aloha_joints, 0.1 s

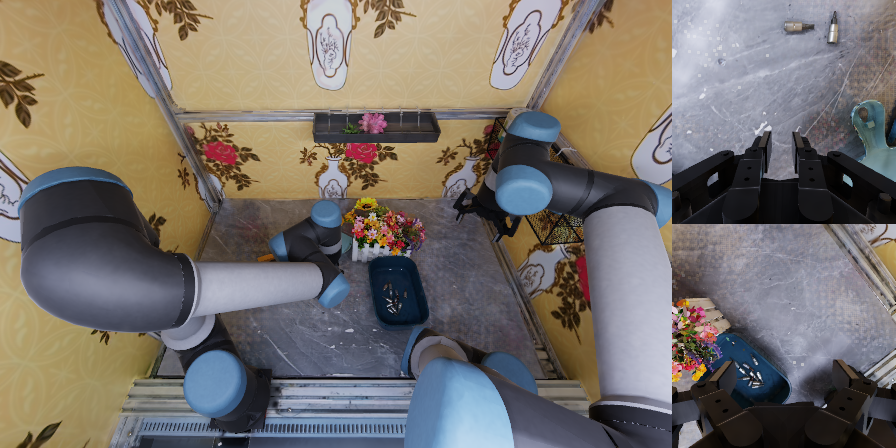R joints -205 -116 116 -89 -91 17, 329 -310 317, -1 -1 -100, -67 -74 1, 85. L joints -233 -88 133 -135 -90 185, 345 73 82, 0 0 -100, 84 54 0, 20. Camera -120 36 880, 64 2 -77, 1 -100 -2
[-4.061, -1.537, 2.320, -2.358, -1.570, 3.229, 0.24, -3.571, -2.031, 2.019, -1.553, -1.582, 0.303, 1.00]

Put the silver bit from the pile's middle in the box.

[-3.874, -1.614, 2.462, -2.422, -1.571, 3.409, 0.24, -3.571, -2.031, 2.019, -1.553, -1.582, 0.303, 1.00]
